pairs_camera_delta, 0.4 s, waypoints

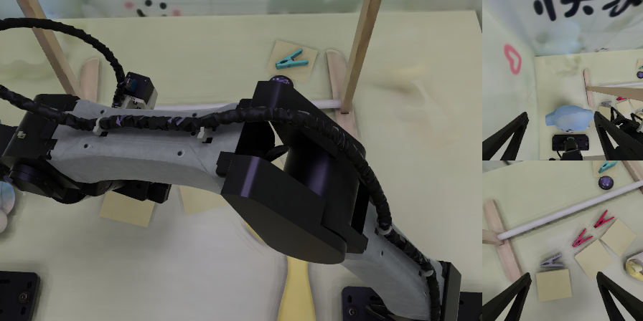R -137 -4 683, 21 -11 97, 94 30 -17, 93. L -415 -192 518, 3 -7 100, 100 5 -3, 93. Camera 703, -1 -43 -90

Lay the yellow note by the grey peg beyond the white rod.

R: position x=-26 y=+36 z=+28 rotation rx=+2.2 ry=-2.4 rz=-5.8 grip=+1 | L: position x=+0 y=+0 z=+0
